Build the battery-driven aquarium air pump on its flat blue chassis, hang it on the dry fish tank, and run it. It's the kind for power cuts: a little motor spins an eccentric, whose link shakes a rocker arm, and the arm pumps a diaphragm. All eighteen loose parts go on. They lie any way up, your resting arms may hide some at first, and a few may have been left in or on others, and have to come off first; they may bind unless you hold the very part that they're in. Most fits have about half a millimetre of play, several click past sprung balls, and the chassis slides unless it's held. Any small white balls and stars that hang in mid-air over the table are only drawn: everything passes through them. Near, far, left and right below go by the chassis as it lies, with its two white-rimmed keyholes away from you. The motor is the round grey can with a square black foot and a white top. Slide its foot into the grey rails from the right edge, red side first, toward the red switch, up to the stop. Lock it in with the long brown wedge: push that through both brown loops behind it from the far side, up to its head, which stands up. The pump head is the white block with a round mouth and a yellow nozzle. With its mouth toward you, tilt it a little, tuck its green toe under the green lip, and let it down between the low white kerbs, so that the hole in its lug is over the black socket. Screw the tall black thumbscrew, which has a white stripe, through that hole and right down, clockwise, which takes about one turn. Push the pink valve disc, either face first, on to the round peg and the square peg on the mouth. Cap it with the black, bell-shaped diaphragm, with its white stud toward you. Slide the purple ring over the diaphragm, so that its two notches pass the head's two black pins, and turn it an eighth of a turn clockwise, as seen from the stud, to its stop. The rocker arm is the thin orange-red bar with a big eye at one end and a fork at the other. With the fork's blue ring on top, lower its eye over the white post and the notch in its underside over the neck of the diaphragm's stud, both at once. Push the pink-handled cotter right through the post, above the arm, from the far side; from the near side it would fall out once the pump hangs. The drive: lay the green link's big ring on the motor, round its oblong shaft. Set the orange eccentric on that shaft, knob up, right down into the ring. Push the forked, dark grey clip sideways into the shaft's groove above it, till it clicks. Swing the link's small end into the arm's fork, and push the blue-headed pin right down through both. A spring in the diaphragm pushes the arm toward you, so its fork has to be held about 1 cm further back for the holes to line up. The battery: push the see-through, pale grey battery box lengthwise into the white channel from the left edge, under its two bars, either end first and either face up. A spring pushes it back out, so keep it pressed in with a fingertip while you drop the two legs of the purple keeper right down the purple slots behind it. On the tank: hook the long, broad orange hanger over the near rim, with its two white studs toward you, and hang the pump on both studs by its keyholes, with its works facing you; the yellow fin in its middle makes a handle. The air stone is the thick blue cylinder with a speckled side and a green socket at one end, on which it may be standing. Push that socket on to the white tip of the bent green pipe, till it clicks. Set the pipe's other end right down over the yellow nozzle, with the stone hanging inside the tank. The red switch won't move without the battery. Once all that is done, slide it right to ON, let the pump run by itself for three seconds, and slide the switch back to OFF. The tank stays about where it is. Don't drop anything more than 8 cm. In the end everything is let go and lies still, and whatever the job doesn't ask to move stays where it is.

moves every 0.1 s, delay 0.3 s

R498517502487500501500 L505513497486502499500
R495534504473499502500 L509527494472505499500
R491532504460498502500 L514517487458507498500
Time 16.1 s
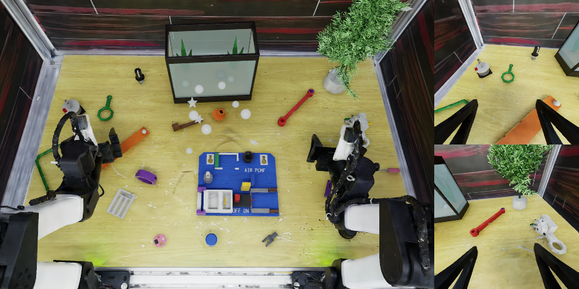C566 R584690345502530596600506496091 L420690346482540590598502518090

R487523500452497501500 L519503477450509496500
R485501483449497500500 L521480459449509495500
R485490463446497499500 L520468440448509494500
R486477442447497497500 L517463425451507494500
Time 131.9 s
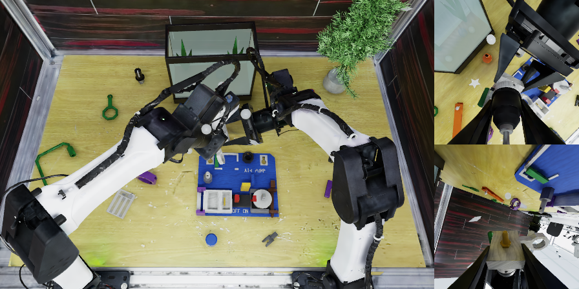C566 R506676338409538484529532410048 L503669334532586540571507430042

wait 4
L497493492498501500500
L493486486
L490476483
L487467480
L486457480501500497500
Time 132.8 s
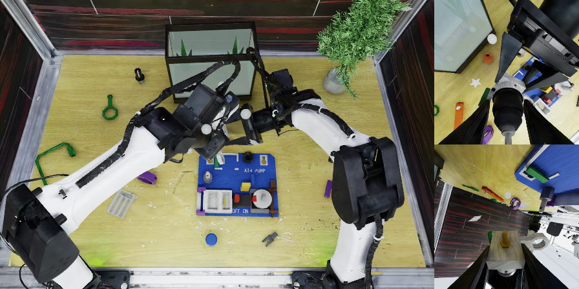C566 R506676338409538484529532410048 L502669335531586541571507430052

L487450481505500494500
L477445477510498489500
L467443474514496485500
L454458470517493483511
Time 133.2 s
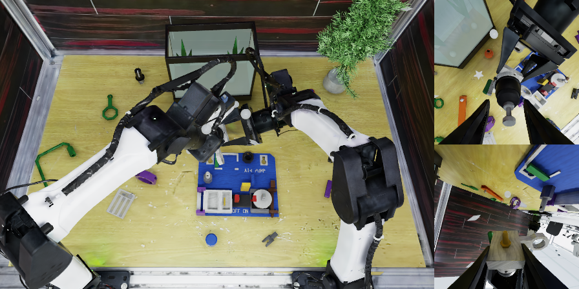C566 R506676338409537484529532410048 L499663331530587540571507430052

L449469473519490481511
L448495482518487481514
L452511489517485482508
L460527496515485485511
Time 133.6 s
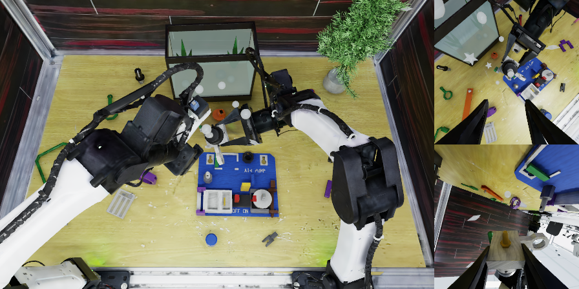C566 R506676338409537484529532410048 L487651320539577550574506433059

L466534500513486487507
L472537504511486488507
L474539506510486490500
L478541507507487492500
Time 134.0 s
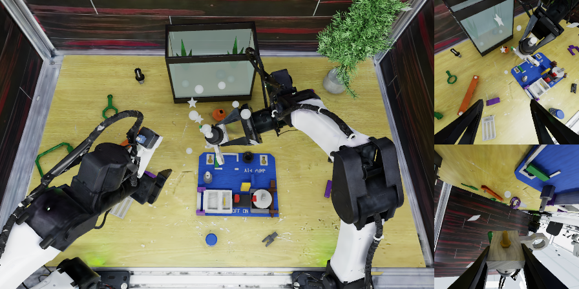C566 R506676338409537484529532410048 L469661312539566564584503446074

L478543507505488494500
L482539507502489497500
L484536506499491499500
L492524508498493500500
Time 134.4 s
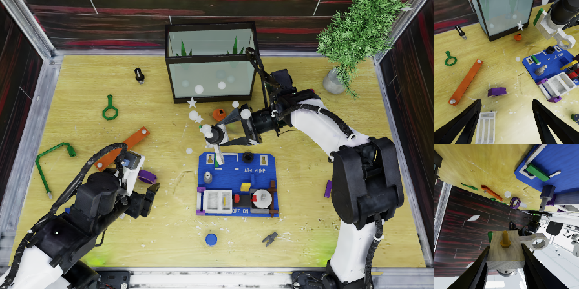C566 R506676338409537484529532410048 L458682310532564570591500458079

L495519510496495501500
L499507509498497500500
L500498509502498499500
L503488509505499497500
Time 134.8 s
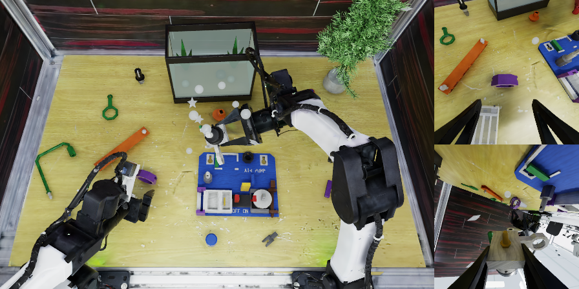C566 R506676338409537484529532410048 L453696309524570567594500466079

L503488509506499497500
L502489508505499497500
L502489508505499498500
L502491506504499498500
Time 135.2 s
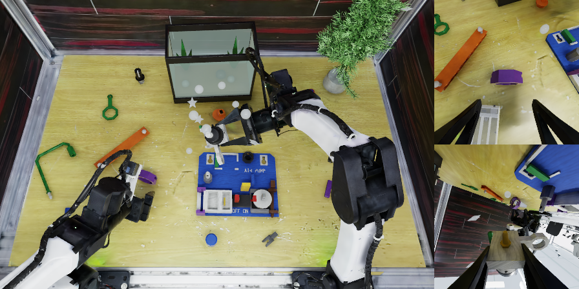C566 R506676338409537484529532410048 L452700309522574564594501467079

L501493504503499499500
L501495503
L501497502
L501498501
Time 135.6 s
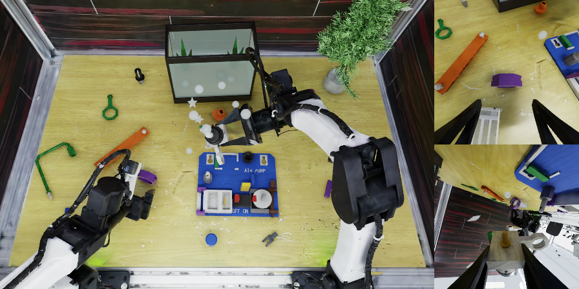C566 R506676338409537484529532410048 L453699310522571566595500468079

hold
hold
hold
hold
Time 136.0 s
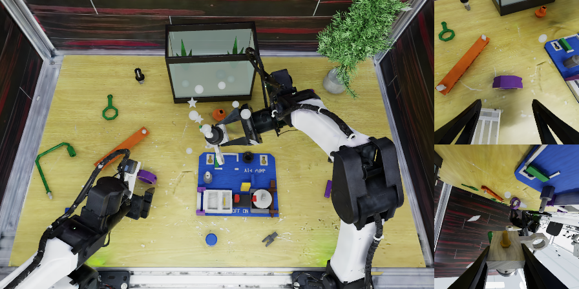C566 R506676338409537484529532410048 L452698311522570567595500469079

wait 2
L502508505
L504513509499501499500
L505514510
L505513510
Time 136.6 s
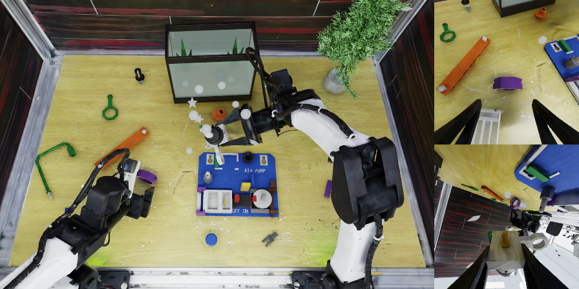C566 R506676338409537484529532410048 L453698311522570568595500469079

L505508510502501498500
L505508509502502498500
L504509506
L503508505
